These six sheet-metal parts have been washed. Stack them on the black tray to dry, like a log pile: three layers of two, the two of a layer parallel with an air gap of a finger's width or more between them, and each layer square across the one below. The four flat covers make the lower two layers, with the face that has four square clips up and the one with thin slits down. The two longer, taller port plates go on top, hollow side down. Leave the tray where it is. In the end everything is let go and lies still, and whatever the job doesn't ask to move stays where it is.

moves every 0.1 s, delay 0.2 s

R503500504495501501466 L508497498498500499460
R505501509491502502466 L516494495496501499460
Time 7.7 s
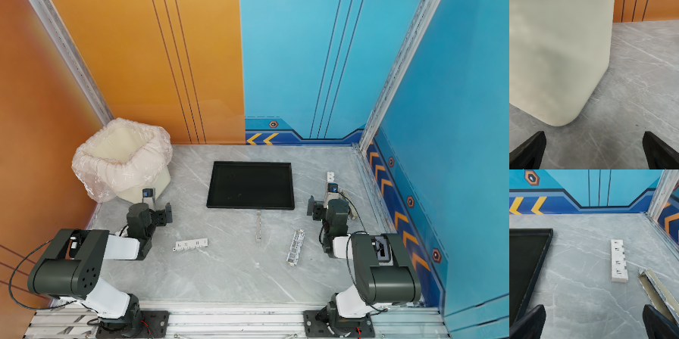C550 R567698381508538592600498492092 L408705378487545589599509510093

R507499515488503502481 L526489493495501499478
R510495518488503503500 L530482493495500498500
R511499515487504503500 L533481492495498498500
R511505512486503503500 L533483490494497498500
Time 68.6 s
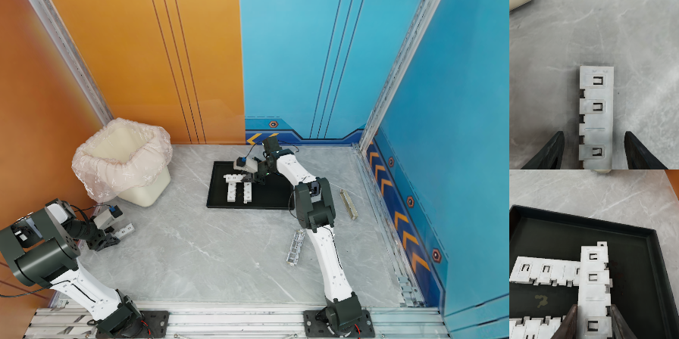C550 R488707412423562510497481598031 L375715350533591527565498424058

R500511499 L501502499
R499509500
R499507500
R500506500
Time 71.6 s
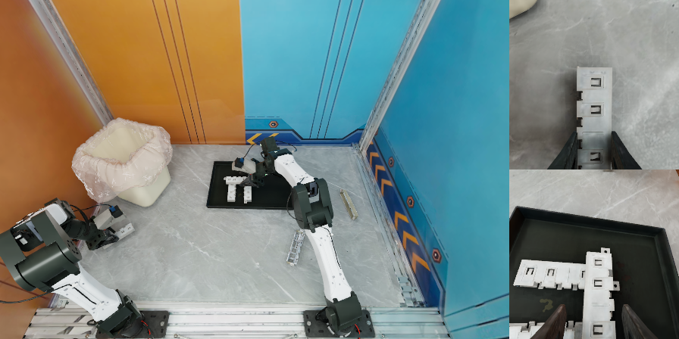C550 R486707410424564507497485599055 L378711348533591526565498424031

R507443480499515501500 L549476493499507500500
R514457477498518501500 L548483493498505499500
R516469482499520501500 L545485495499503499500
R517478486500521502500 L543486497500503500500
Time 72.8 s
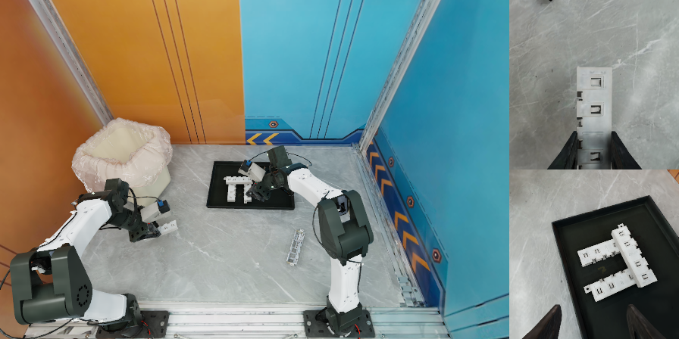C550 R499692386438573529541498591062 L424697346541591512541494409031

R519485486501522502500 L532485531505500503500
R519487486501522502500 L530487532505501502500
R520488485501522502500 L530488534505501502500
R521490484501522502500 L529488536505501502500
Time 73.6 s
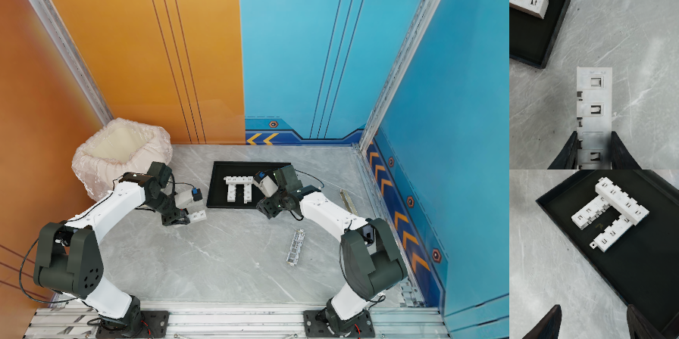C550 R511693371455578543571502571062 L447695358541591507531494405031

R522496484500523502500 L525489539505503501500
R524498482500524502500 L525489538505504502500
R523500482499522501500 L522490536504503502500
R524503479498523501500 L524492534504504502500
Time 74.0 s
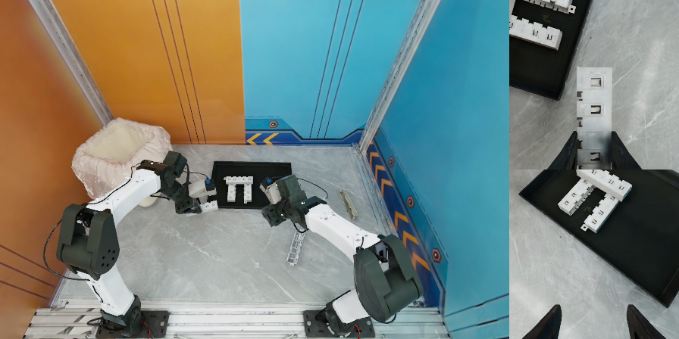C550 R517694364464580548583503556062 L456694370542591507526495404031

R525504478497524501500 L524493533503504502500
R524505479498522501500 L521492530503504502500
R526507478497524500500 L523494530503505502500
R528508477497526500500 L524495529502505502500
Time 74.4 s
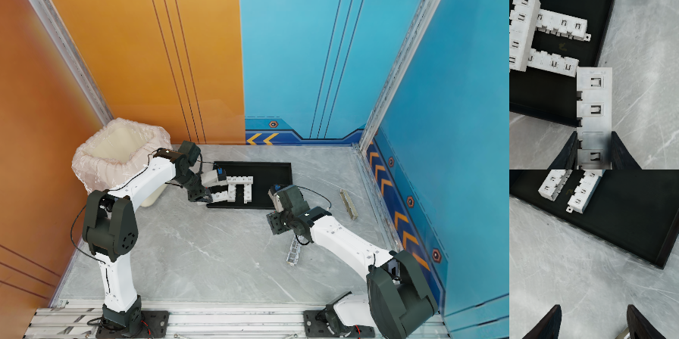C550 R523696356474583550591504540062 L465694380542591506522496402031

R524507481498522500500 L520495524503505502500
R525507480497524499500 L519499520503506502500
R524506481497525499500 L516500515502506502500
R520505485498522499500 L513497515503505501500
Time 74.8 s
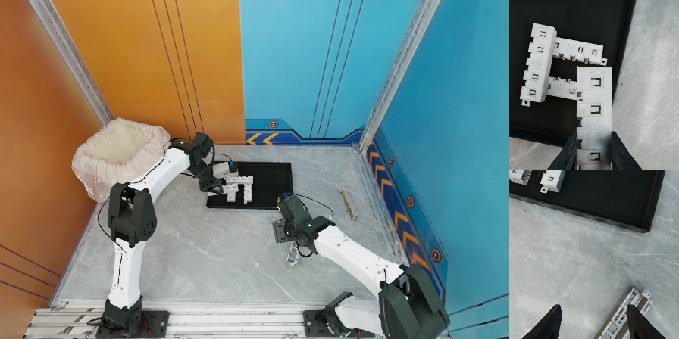C550 R528698349485585550597504522062 L472695388542591504517496402031

R522506485498523499500 L512501512503506501500
R522506486498524499500 L510502507502506501500
R519505488498522499500 L509501507503506501500
R518505488498522499500 L509500506503506500500
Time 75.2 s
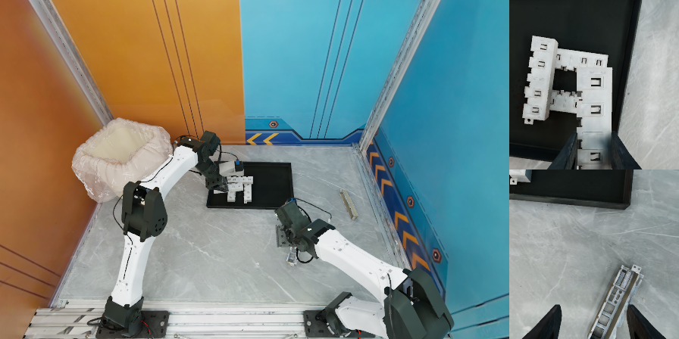C550 R532699344496588547600503504062 L476698392541591501513496401031

R517504490498521499500 L508499505503505500500
R515503492499520498500 L508497506504505500500
R513501495500517498500 L507496506504504499500
R512499497500518498500 L507496505503505499500
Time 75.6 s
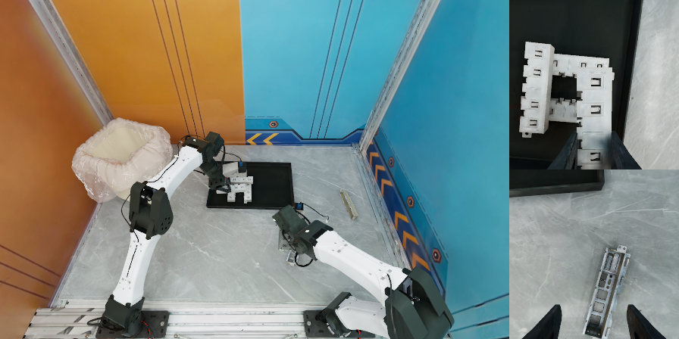C550 R535701340503590543599502489062 L478700393541591500509495401031

R511497498500519499500 L507496505503505499500
R511498497499520499500 L507496506503505499500
R510498498500516498500 L506495503503504499500
R509498499502511498500 L505494502503503499500
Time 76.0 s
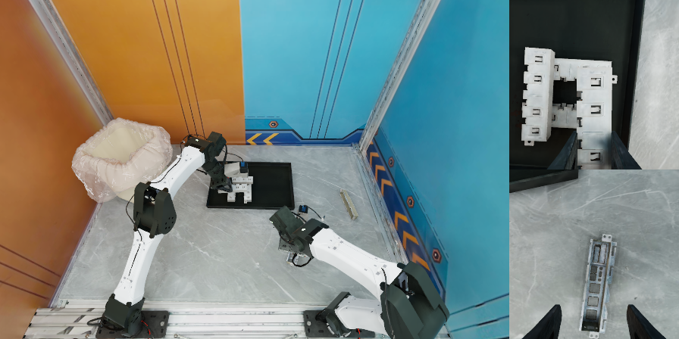C550 R537702338511592538596499473062 L479701394541591499506496400031

R507497501503507498500 L504492501503502499500
R506496502503505499500 L503492502503502499500
R506496503503504499500 L503492502503502499500
R505496503504504499500 L503492502503502499500
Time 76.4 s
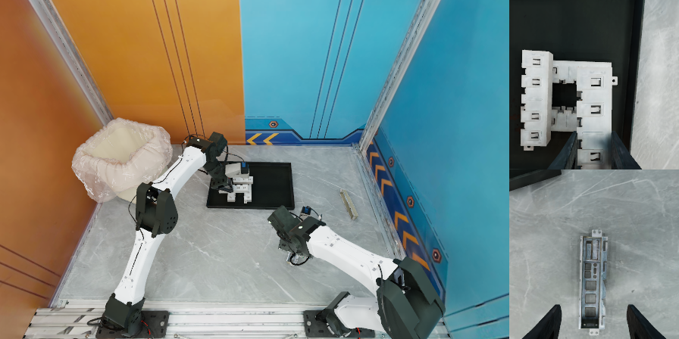C550 R538703337514592536594498467062 L480702394540591498505496400031

R504496503503503499500 L503492502502501499500
R503497502503502499500 L503493502
R502497501 L502494502
R501498501
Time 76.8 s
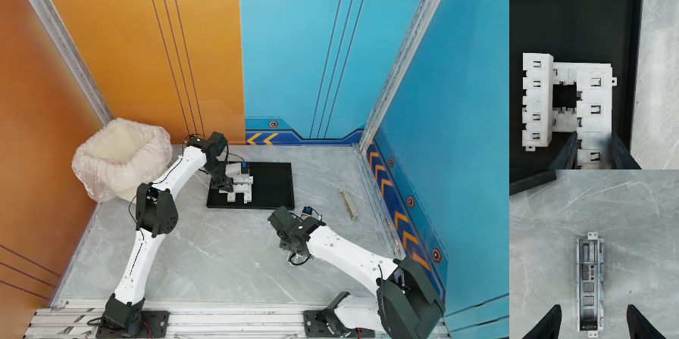C550 R539702338517592537593498464062 L481700394541591500503498400031

hold
hold
hold
hold
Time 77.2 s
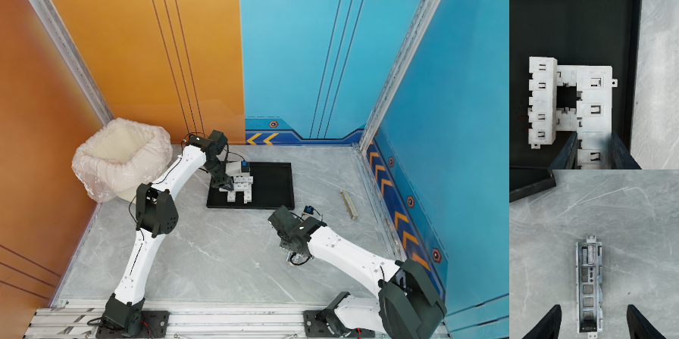C550 R539701338517591538593498463062 L481700394541591500503498400031

L500502500
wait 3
R499510504 L506515501500501501500
R498517508 L511526501499502502500
R498519508 L512528501499502503500
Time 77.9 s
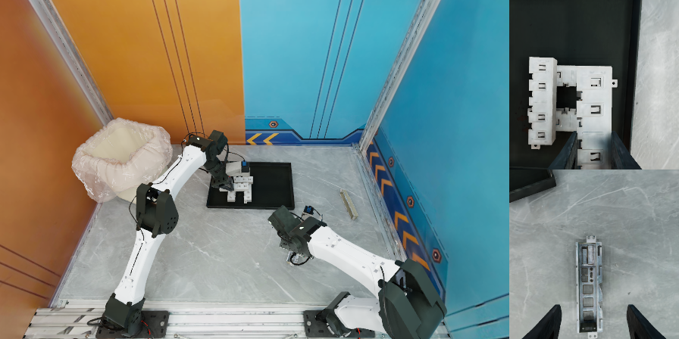C550 R539701338517591538593499463062 L481700395541591500503498400031

R500522511499498500500 L510526500
R502521514 L506515503
R503520515 L503506507504499500500
R501519513 L500506506504499501500
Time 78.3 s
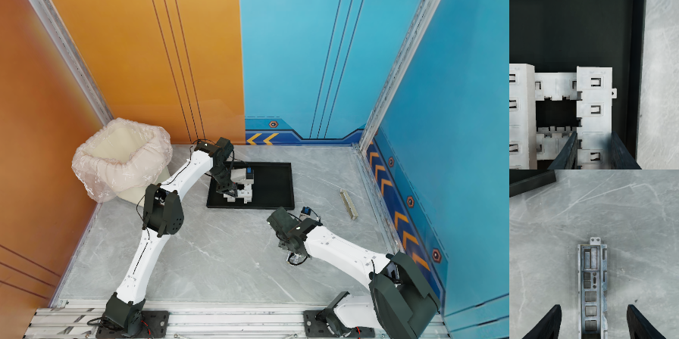C550 R539707341517591538593498464062 L485709393540592495500494400031

R498515510 L500504505503499501500
R498514507499498502500 L499501504503499501500
R498514505498498502500 L497500503502498502500
R499515503498498502500 L497500502502498502500
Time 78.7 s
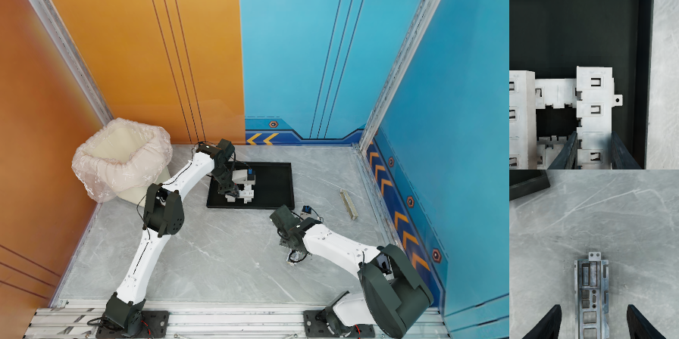C550 R540710344518590539593497464062 L486711394541591496500496400031

R499516502498499502500 L496500501502498503500
R499515502498499502500 L496500501502498503500
R498513502 L495500501501498503500
R498510501498499502500 L495500501501499503500
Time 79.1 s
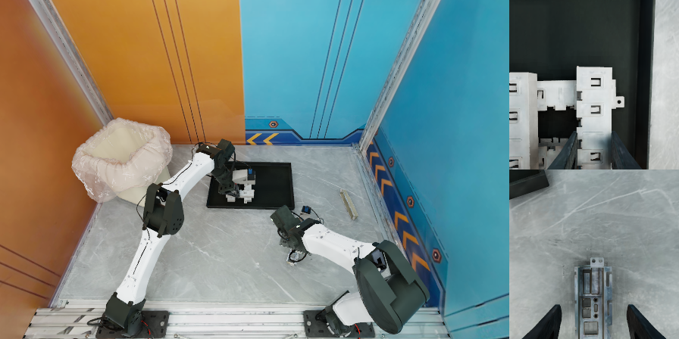C550 R541713345518590539593497464063 L486711394542591497500497400031

R498508500498498502500 L495500501501499503500
R499508499498499501500 L495500501501499503500
R499508498497499501500 L496500501
R499507498 L496500501
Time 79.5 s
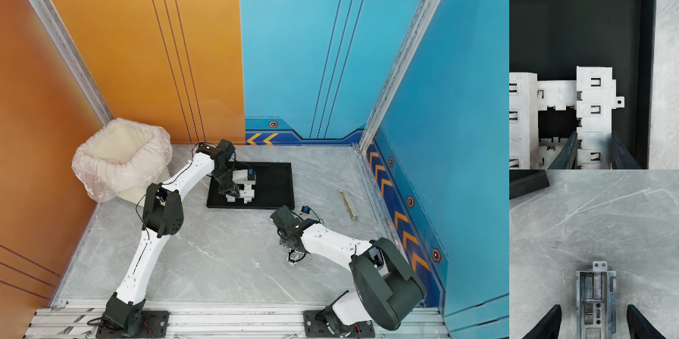C550 R540714346517590540593498464063 L486711394541591498500497400031

R499504499 L497500500
L498500500
hold
hold
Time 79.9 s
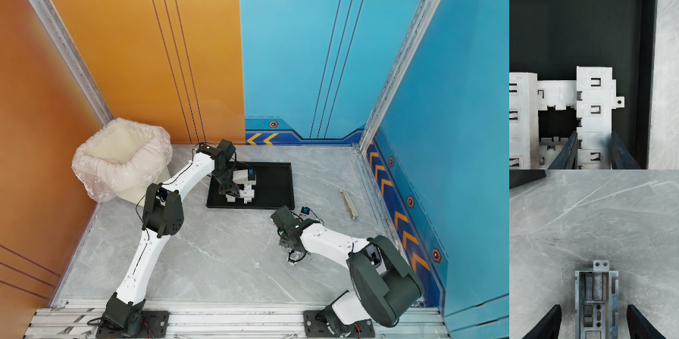C550 R540716346516591538594498465063 L486711394540591498500498400031

hold
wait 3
R501500499500500500465 L499500499499500500524
R501500499500500500465 L499500500499500500524
R501499500500500500480 L503499500499500498515
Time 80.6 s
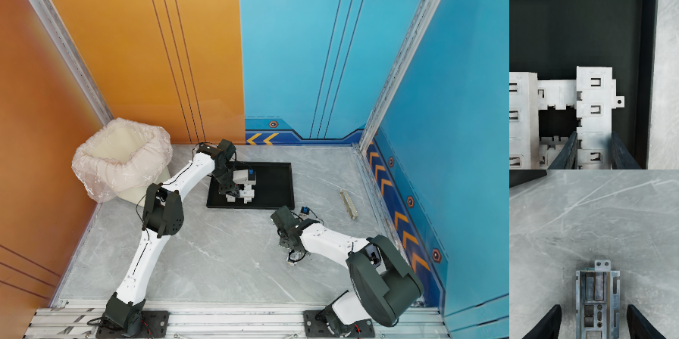C550 R540716346516591538594498465055 L485711394539592498500498400035

R501499500500500500493 L506497502500501495500
R501499500500500500493 L507498503501501495500
R500499499500500500493 L507498502500501495500
R500491499 L504491500500500495500
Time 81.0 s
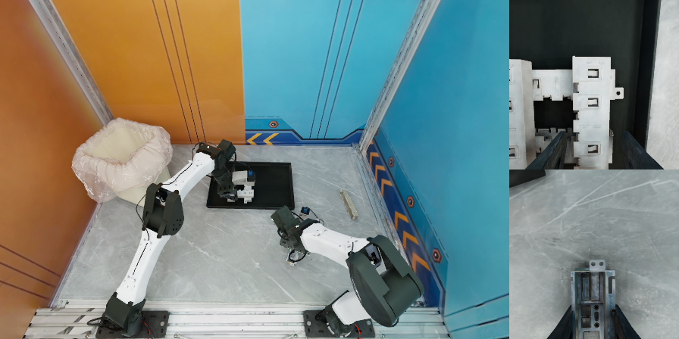C550 R540716346516591538594498465035 L484711394535594498501497400053

R500482499 L501483497500500496500
R499471500501500502490 L496472494
R497461503503500505490 L492460492
R490459509505499512490 L488452487503495495500
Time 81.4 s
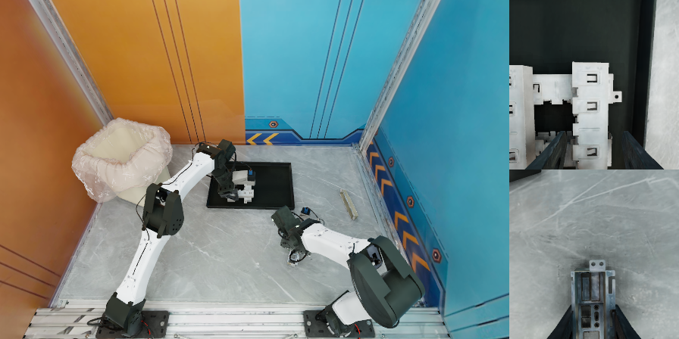C550 R541714344517592536594497465035 L485711393538593497501496400053

R486462511506499518504 L487446484507489491500
R478466515506498522500 L484450477509483487500
R470467519507497524490 L486455481512479483500
R462465524509496525490 L487465485513478480500
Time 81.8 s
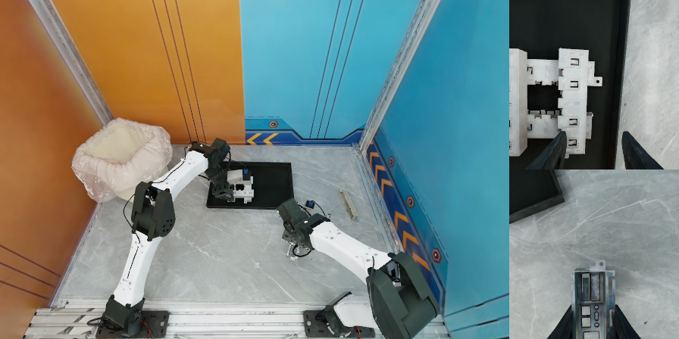C550 R539705347507591541593509464035 L480703387539592497506495400053

R457462529511497527490 L488472487512477478500
R456460532512498528504 L488475487511477477500
R456458535513499529500 L488474486510477476500
R456459536513499529490 L489471485509478475500
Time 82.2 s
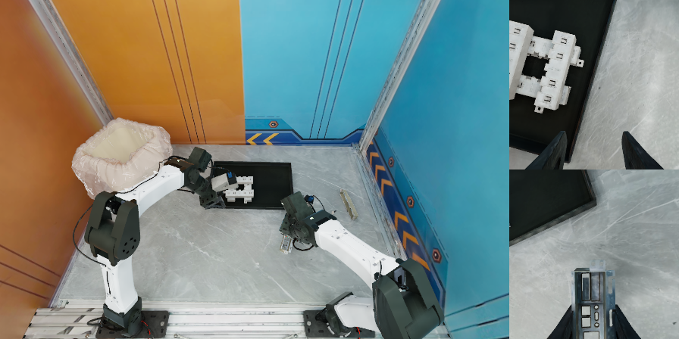C550 R532699350488589543590528467035 L472697375549586512527498404053

R456461536513499528490 L488470484508479474500
R455462536512499528504 L487470483506480474500
R455460536513499528500 L487472481504481474500
R456459537514499528490 L486472480502483473500
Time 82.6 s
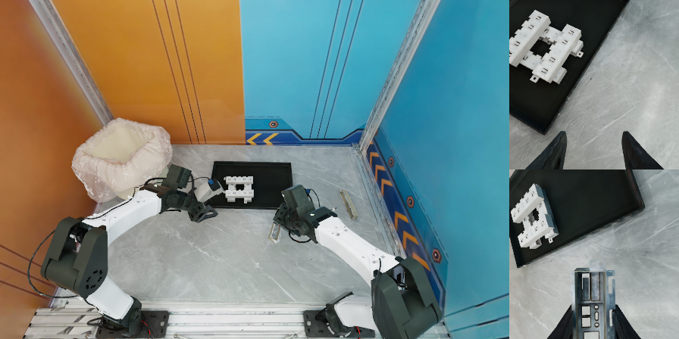C550 R521693358467581549580552469035 L464693364562573529550492414053

R456458537514500528490 L486473478501484473500
R456458537514499528504 L485473476499486473500
R457458536514499527500 L485474474498487473500
R459458534515499527490 L485472474496489472500
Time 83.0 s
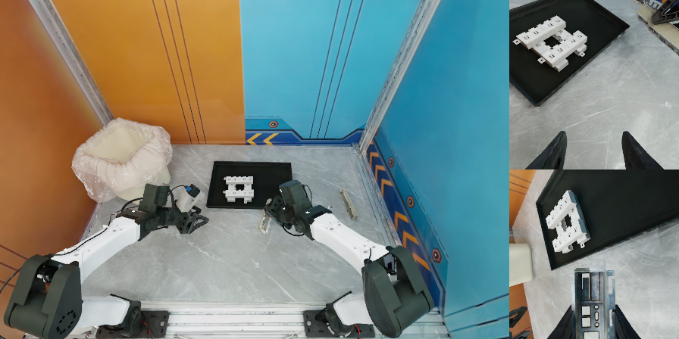C550 R512690365453570554567568471035 L458689355570559539562476425053

R460457532515499527490 L485472473494491473500
R463457529516499526504 L497472492492493473500
R465460525515498526500 L510474509491494473500
R469463521514498525490 L522480524489496474500
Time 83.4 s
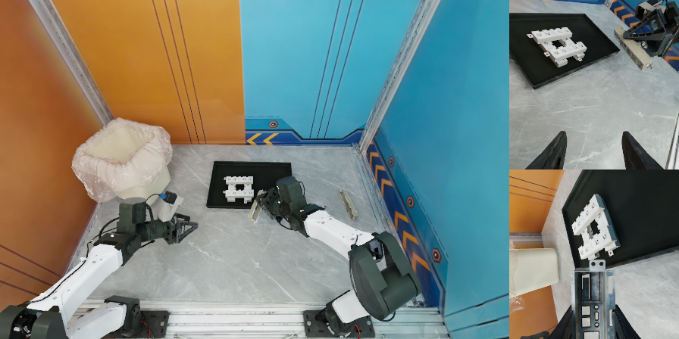C550 R505688372443558558555580474035 L452683348576545546564458436053

R472466518513497524490 L526482531489496474500
R475468514513497523504 L529481533490496475500
R476467513513497522500 L530475535492496475500
R478467511513497521490 L530471535493497475500
